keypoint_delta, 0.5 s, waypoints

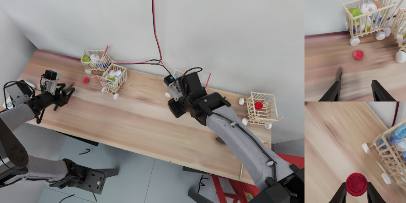R 92 641 246, -25 89 38, 81 -1 58, 33. L -381 678 333, 37 56 74, 90 -3 -43, 51. Camera 751, 0 93 36, 100 0 0

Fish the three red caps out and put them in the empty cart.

R577459476528503508472504471 L534500555501508495491506500
